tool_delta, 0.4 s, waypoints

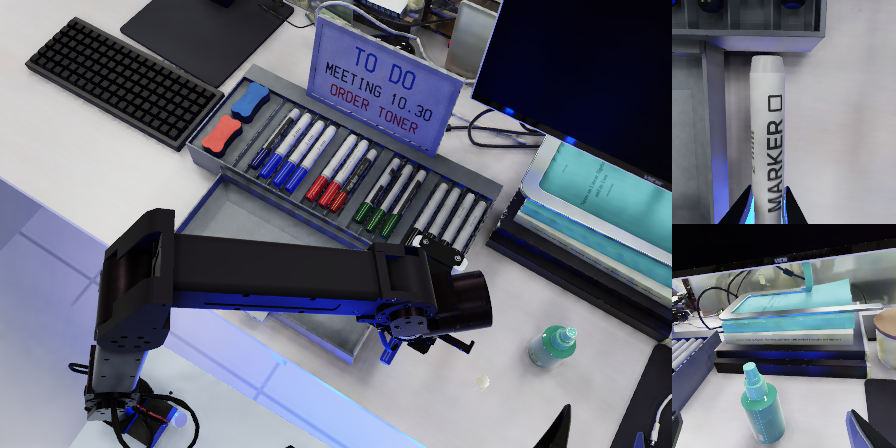R 305 702 79, 30 8 95, 94 17 -31, 88. L 98 779 229, 13 96 23, 87 0 -50, 14. Camera 867, 0 90 43, 100 0 0

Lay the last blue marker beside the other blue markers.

R500500500500500500500 L557391497500500500488
